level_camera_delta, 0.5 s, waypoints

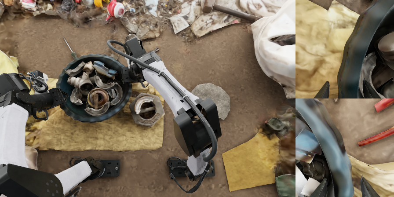R -80 629 253, -42 90 12, 89 38 25, 47. L -366 607 157, 4 92 38, 93 -18 33, 47. Camera 710, 2 97 25, 100 -2 0

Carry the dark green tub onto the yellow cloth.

R525418490500499501501 L500416478503501498501
